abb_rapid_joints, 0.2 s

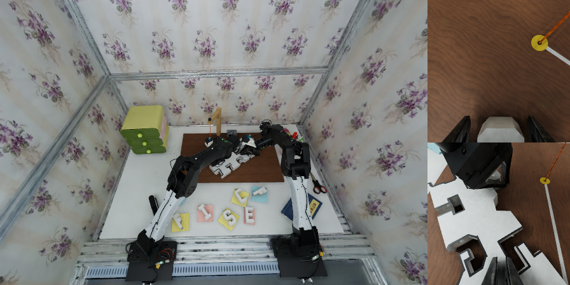R joints 4 146 122 -66 -55 -91, 473 -128 54, -6 82 -57, 100 8 1, 7. L joints -40 144 125 -62 -32 -73, 449 38 38, 44 32 -84, 58 -81 0, 61. Camera -124 35 866, 64 0 -77, -2 -100 -2
T_ROB_R: MoveAbsJ [4.1,146.4,121.7,-65.7,-55.3,-90.6], vmax, fine, tool0;
T_ROB_R: g_MoveTo 7.5;
T_ROB_L: MoveAbsJ [-40.3,143.9,124.6,-62.2,-32.3,-73.4], vmax, fine, tool0;
T_ROB_L: g_MoveTo 61.2;

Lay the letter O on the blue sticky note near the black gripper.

T_ROB_R: MoveAbsJ [4.4,146.7,121.7,-66.0,-54.3,-90.7], vmax, fine, tool0;
T_ROB_R: g_MoveTo 7.7;
T_ROB_L: g_MoveTo 54.9;
